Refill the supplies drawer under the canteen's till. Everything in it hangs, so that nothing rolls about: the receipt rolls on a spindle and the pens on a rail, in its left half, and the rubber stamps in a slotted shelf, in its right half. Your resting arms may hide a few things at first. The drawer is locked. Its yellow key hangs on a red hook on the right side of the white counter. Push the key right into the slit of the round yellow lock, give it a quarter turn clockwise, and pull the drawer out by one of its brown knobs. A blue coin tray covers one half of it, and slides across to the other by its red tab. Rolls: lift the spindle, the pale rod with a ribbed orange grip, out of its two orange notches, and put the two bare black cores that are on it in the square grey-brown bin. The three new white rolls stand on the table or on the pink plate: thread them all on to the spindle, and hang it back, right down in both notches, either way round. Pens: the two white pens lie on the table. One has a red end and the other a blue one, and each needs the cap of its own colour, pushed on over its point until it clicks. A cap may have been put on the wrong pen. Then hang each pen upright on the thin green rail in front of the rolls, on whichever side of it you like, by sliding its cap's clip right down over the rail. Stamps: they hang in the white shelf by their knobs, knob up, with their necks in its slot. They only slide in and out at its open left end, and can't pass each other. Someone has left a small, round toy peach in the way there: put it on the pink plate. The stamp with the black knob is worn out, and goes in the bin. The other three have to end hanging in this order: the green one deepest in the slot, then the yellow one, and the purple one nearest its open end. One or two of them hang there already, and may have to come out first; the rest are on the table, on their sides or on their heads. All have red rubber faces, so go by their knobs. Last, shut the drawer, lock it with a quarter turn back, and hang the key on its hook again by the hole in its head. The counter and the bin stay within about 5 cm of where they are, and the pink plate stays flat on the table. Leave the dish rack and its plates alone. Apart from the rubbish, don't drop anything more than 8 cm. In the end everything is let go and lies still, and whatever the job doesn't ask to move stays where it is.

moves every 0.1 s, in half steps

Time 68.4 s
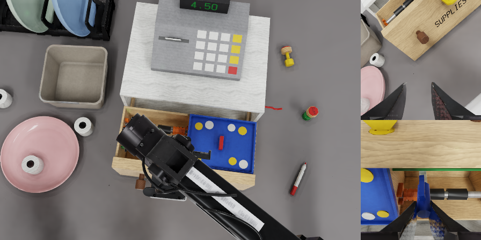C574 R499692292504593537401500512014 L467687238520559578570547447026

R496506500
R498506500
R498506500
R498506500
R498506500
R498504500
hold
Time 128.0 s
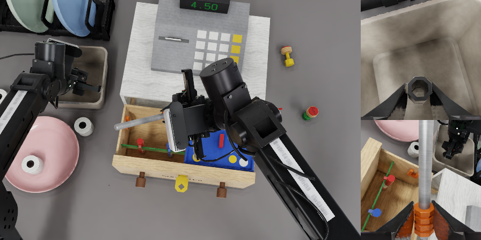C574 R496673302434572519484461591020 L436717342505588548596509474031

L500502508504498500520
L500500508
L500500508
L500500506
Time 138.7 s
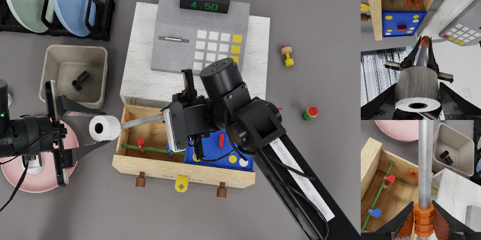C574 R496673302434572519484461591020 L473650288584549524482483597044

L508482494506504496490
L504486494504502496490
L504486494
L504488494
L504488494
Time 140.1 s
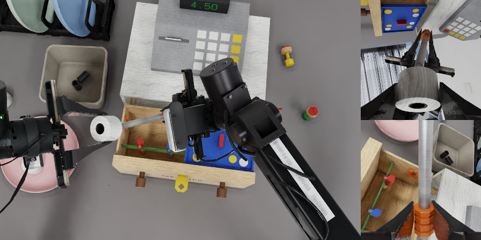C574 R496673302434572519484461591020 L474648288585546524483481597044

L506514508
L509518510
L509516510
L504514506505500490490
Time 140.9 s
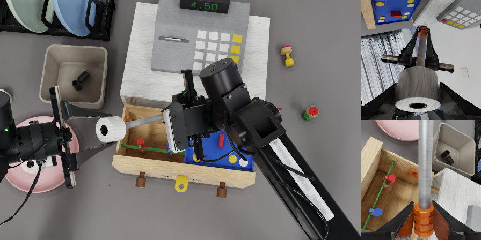C574 R496674302434573519484461591020 L475652289592529527480476595044

L506502506518502463490
L506500506516502465490
R500496502 L504496506509500478490
L500492504503500490490
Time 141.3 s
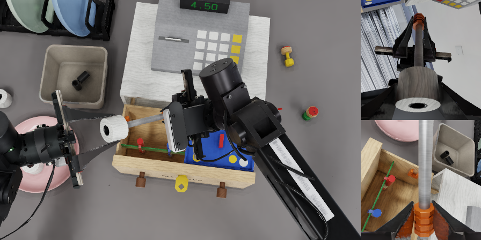C574 R495673302433572519484461591020 L476653289595510528476472593044

L500494500
hold
R504502498
R504502498
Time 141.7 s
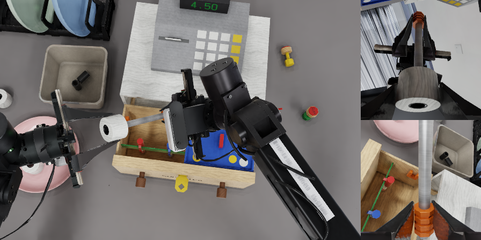C574 R495673302433572519484461591020 L476653289596509528475472593044

hold
hold
hold
hold
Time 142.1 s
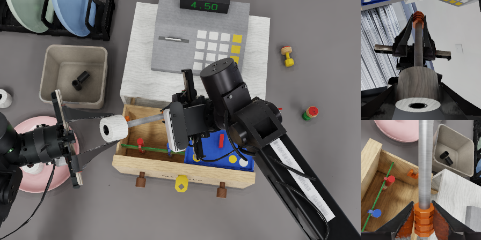C574 R496673302433572519484461591020 L476653289596509528476472593044

hold
hold
L514512509
L525520515
L529522519
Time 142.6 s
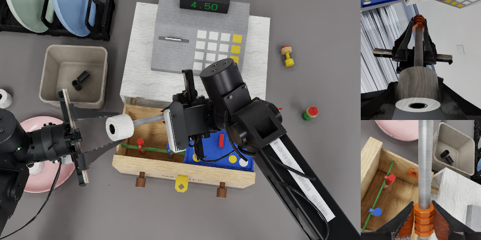C574 R496673302434573519484461591020 L479655291596509527476472593044

L517512513
L515510511
L515512511
L515512513
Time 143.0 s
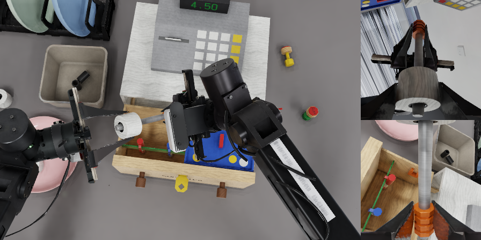C574 R496673302434573519484461591020 L482657292596509527477472593044

L513510511
L513510511
L513510511
L513510509
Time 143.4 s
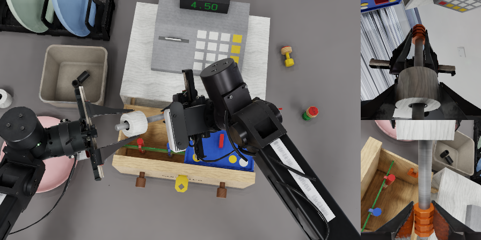C574 R496673302434573519484461591020 L484659293596509527477472593044

L508508508
L504504506500498500520
L500502504500498500520
L500502504500498500517
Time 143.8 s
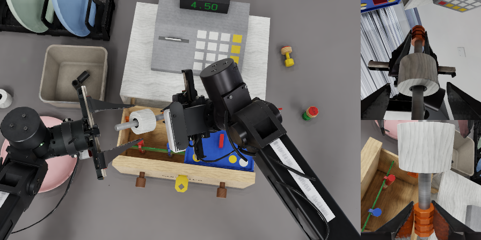C574 R496673302434572519484461591020 L485659294596509527476471593061

L500504504
L500504504
L500504504
L500504504
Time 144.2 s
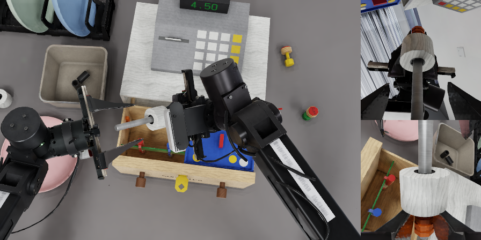C574 R496673302434572519484461591020 L485660294596509527476472593062

hold
hold
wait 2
L463474482
L428448464
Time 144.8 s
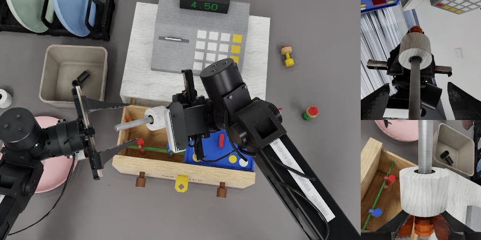C574 R496673302434572519484461591020 L481657293595509529474472593062

L418468472499502514500
L430510494495504526500
L446538503491504526500
L450548505491506528500
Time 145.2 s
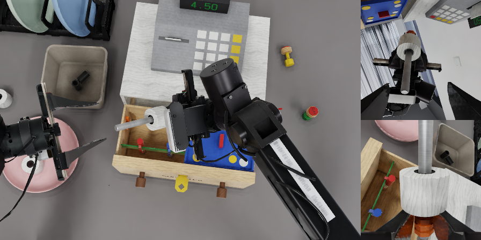C574 R496673302434572519484461591020 L467656293593523529478471593062

L448546509494506532500
L454542508495506528500
L454544508496504530500
L449546513496504532500
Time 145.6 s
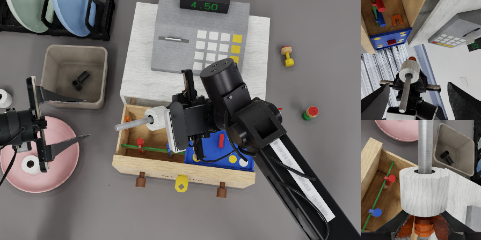C574 R496673302434572519484461591020 L458664297588541526485471594062

L453540512495504528500
L451542513493504528500
L445542515494504532500
L451540513493502528500
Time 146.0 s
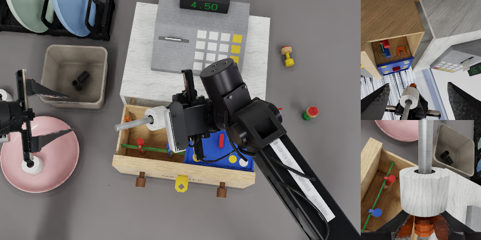C574 R496673302434572519484461591020 L448671302578557524492471595062

L450542511494502530500
L447542515494502532500
L449538515493502528500
L447540515491502528506
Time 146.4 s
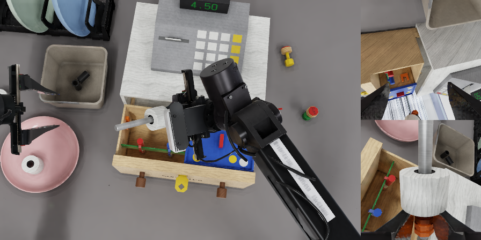C574 R496673302434572519484461591020 L439678306566571522497473596063

L443544515492504532506
L451540513491502528500
L449540513491502528500
L443542515492502532500
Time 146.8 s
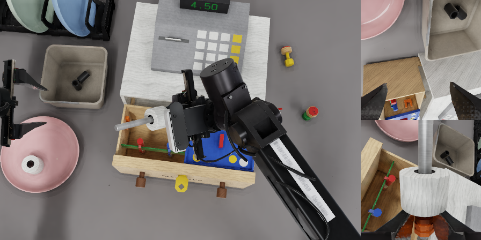C574 R496673302434572519484461591020 L430686310552583519503476597067

L447540513491502528500
L447540513491502528500
L441542517492502532500
L445538515492502530500
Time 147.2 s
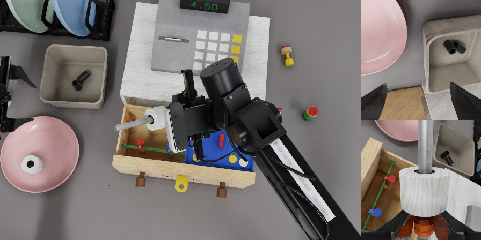C574 R496673302434572519484461591020 L420693314535592515508480598067

L445538515492502530500
L441542517492502532500
L445540515494502530500
L445540517494502530500
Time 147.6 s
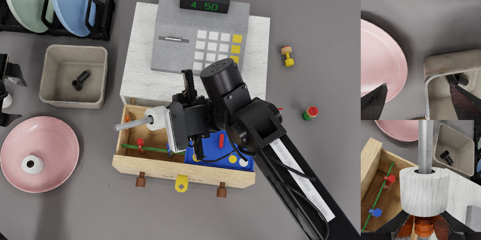C574 R496673302434572519484461591020 L410700318518598513512485598067

L439540519492502532500
L445538517492502530500
L445538515492502530500
L445536517492502530500
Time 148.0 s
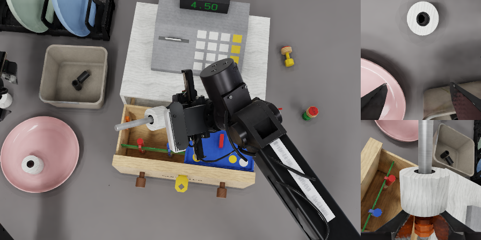C574 R496673302434572519484461591020 L400707323500600509515491598067

L447536515492502530500
L466524506493502520500
L472518503495502516500
L472516505495502516500
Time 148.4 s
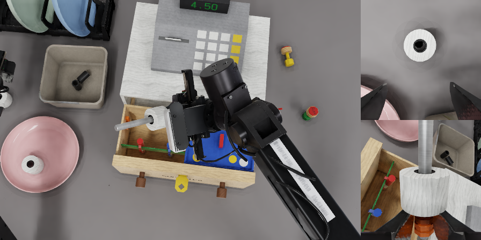C574 R496673302434572519484461591020 L394711325487599508516494599067

L470520506495502516500
L476518501495502514500
L480514501495500510500
L482514499493500510500
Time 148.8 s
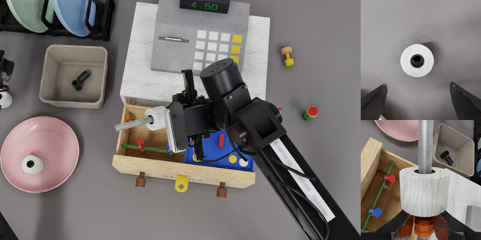C574 R496673302434572519484461591020 L391713327481598507517496599067

L482514499493500510500
L482512497495502510500
L482512499494502508500
L488510497494502506500
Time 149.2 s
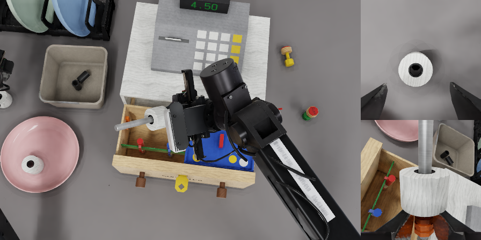C574 R496673302434572519484461591020 L389715328477597506517498598067

L490508495494500504500
L494504492
L494504492
L493504490
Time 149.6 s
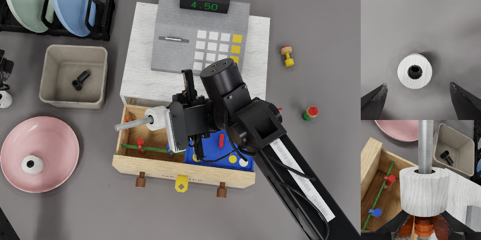C574 R496673302434572519484461591020 L388715328476597506517498598067

L495504490
L496504492
L498504494
hold
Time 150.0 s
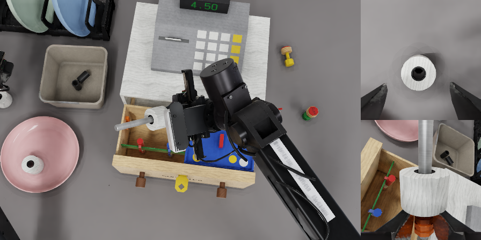C574 R496673302434572519484461591020 L388716327475597504517500598067

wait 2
L494516500
L490530503
L488534507
L490528509
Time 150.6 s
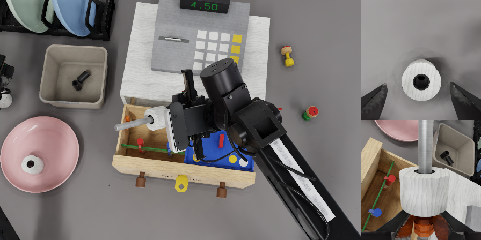C574 R496673302434572519484461591020 L386721327475597503517501598067

L492520508
L494518506
L494516504
L496516504
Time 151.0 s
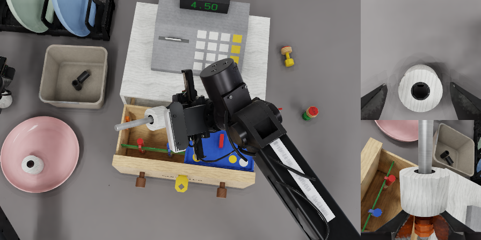C574 R496673302434572519484461591020 L385724327475597503517501598067

L494516506
L496514506
L498508504502500500460
L500504504502500500460
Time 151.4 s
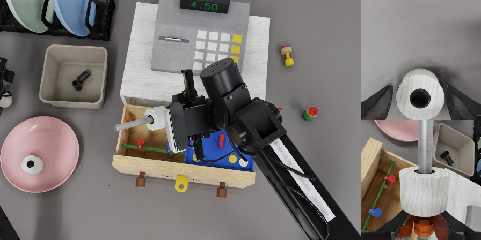C574 R496673302434572519484461591020 L384726327475597503517501598049

L500502504502500500460
L500500504502500500460
L500500504502500500460
L500500504502500500460
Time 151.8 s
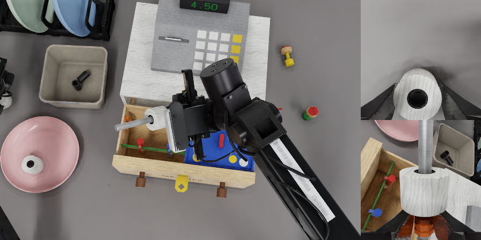C574 R496673302434572519484461591020 L384726327475597503517501598044

hold
hold
hold
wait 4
L514458495504502500490
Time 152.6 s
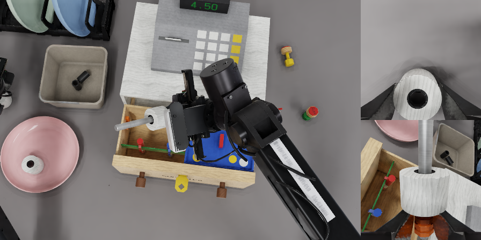C574 R496673302434572519484461591020 L384726328475597504517500598044

L527416487506506498490
L559398471510512495490
L580408458512516493490
L590424449512518491490
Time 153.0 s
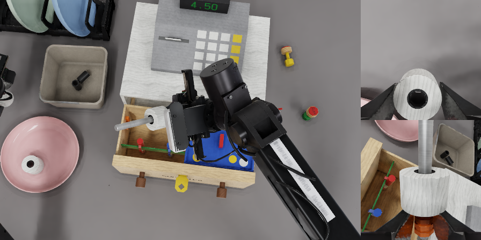C574 R496673302434572519484461591020 L395709323478597513524492597044

L590424453514520491490
L586420456516518491490
L588422455516518491490
L590424453511518489490
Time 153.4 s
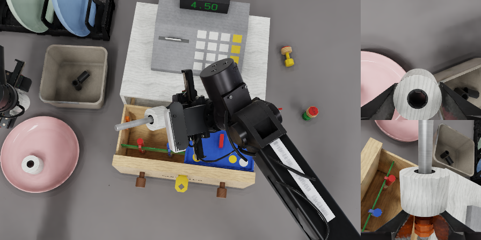C574 R496673302434572519484461591020 L412695315486595527536480591044

L590424449511518487490
L587424447511518485490
L587422447509518486490
L587424447509518486490
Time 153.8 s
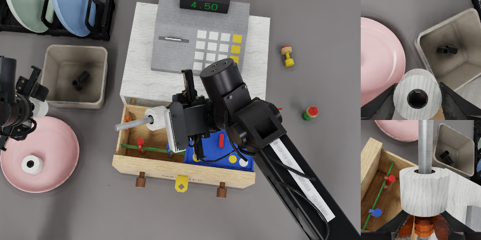C574 R496673302434572519484461591020 L429681307498593536545469584044

L587424445509518486490
L585422446509518486490
L585422446507518486490
L585422446507518484490
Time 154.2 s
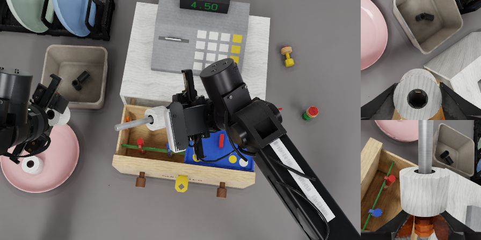C574 R496673302434572519484461591020 L446666299511590542552459575044

L583424444505518484490
L583422444505520484490
L583424444505520484490
L564452461501514488490
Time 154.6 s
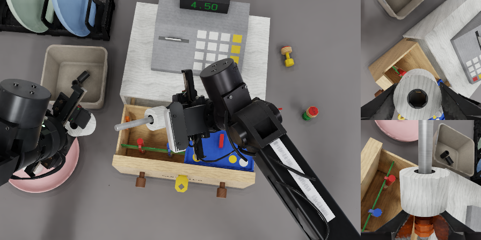C574 R496673302434572519484461591020 L462651291526585545557449564044

L541480478498506492490
L525496489
L519494489500502498490
L513492489
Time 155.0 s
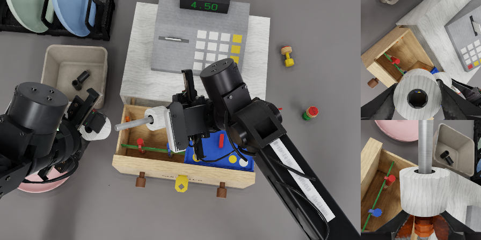C574 R496673302434572519484461591020 L468650289530585543557448563044

L512492493502502498490
L512492495
L512492495
L514492493500502498490
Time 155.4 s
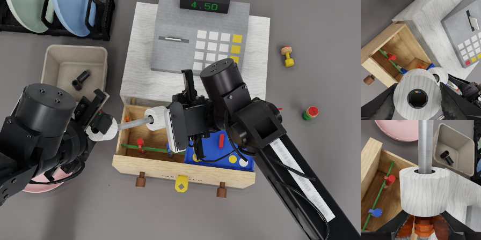C574 R496673302434572519484461591020 L471649289532584543558447562044

L506494494
L500496494
L498496494
L496496494
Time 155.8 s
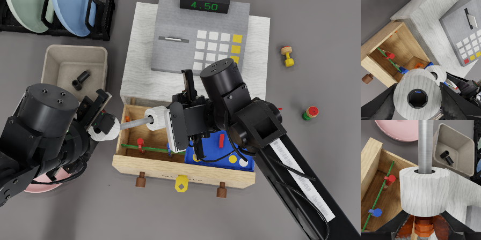C574 R496673302434572519484461591020 L472649289532584543558446562044

L496498496
L498500496
hold
hold
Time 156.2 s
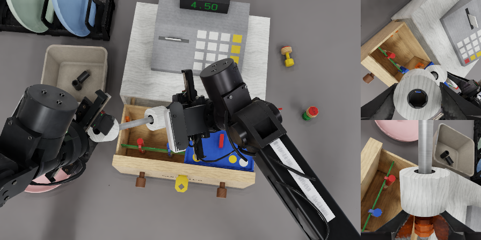C574 R496673302434572519484461591020 L472649288532584543558447562044

hold
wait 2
L506508504500502498490
L512514507500502496490
L514510509502502494490
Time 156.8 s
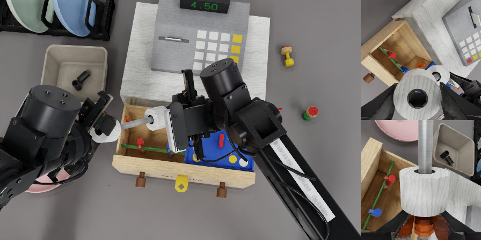C574 R496673302434572519484461591020 L472651288532585542558447562044

L514504509
L512502507
L510508505507502486490
L504510502511502475490
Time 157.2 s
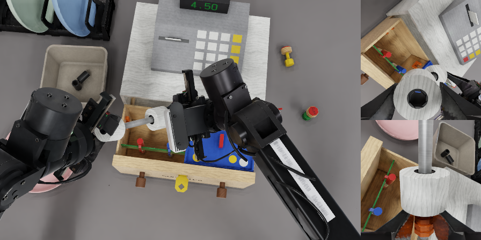C574 R496674302434573519484462591020 L474653289538581545554442560044

L502504502511502479490
R496498500 L506504504513502475490
R496498500 L508506506514502469490
R496496500 L512504505516502465490
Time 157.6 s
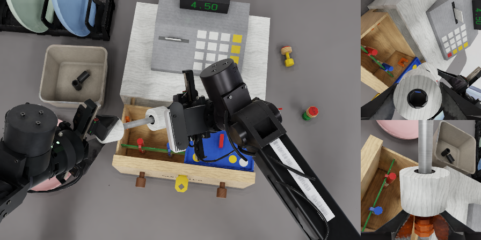C574 R496674302435573519484462591020 L474654289551569552543428554044

R496494500 L514504507516502465490
R494494498 L512502505511502477490
R494494498 L508500504503502490490
L504498502
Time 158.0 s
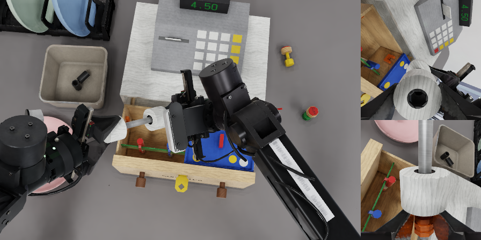C574 R495673301433572519484461591020 L475655290559559555534420550044

R504500502
R504502502
R504504502
R504504502
R504504500
R502502500
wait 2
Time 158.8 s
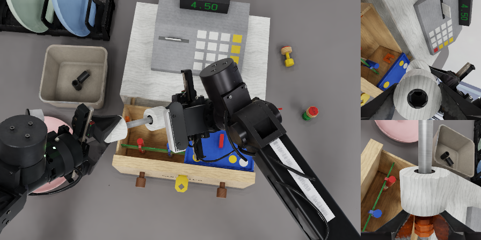C574 R495673301433572519484461591020 L475654290559559555534420550044

hold
hold
L514510507
L527518515
L531522516
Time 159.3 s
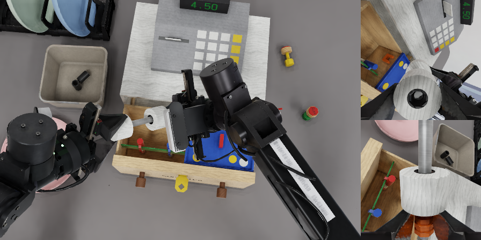C574 R496673302434572519484461591020 L478657291559559554534420550044

L519512511
L514508507
L514508509
L516510509
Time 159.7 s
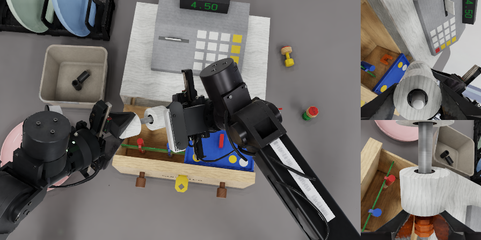C574 R496673302434573519484461591020 L481659293559560554534420550044

L514510507
L512508507
L514508507
L514508507
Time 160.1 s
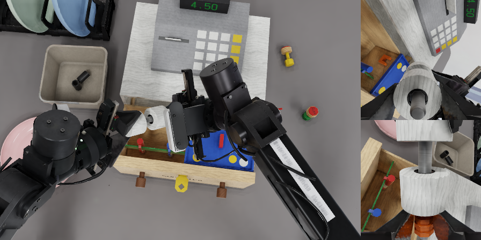C574 R496673302434572519484461591020 L484661294559560554534420550044

L510506505
L506502502500500498520
L502500500500500500520
L502500500500500500517
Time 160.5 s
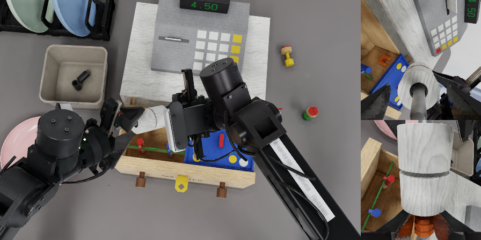C574 R496673302434572520484461591020 L485661295559560554534420550061

hold
hold
hold
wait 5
L463474484
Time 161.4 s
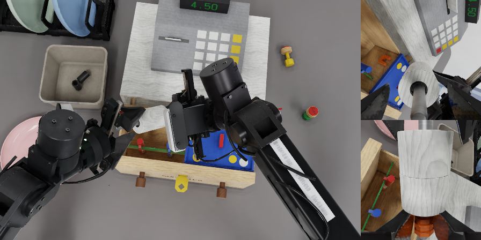C574 R496673302434572519484461591020 L484661294559560554534421551062

L428448464
L416462456501506510500
L426498456497514518500
L434526459491516524500
